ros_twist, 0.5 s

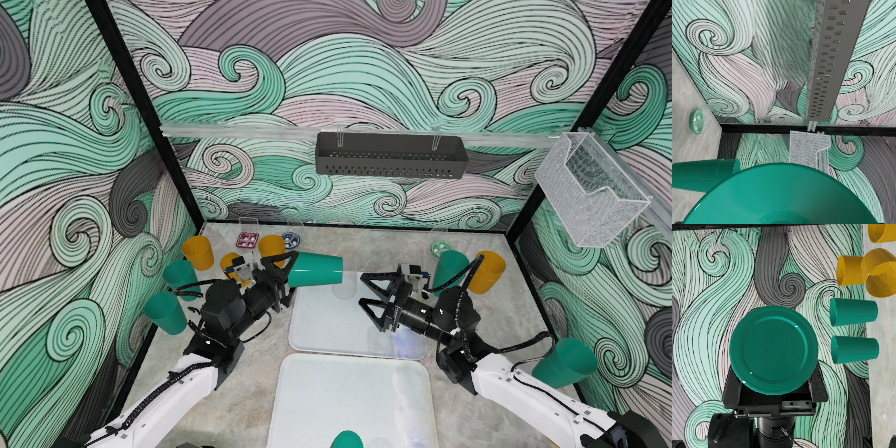R 319 -11 265, 46 89 -2, -1 -2 -100, 92. L 369 147 273, 82 -58 -3, 2 -2 100, 80. Camera -46 39 852, 69 3 -72, 5 -100 1

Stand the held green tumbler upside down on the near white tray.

right_twist: {linear: {x: 0.000, y: 0.000, z: 0.000}, angular: {x: 0.00, y: 0.00, z: 0.00}}
right_gripper: {position: 0.093}
left_twist: {linear: {x: -0.011, y: -0.025, z: -0.001}, angular: {x: 0.00, y: 0.00, z: 0.00}}
left_gripper: {position: 0.040}
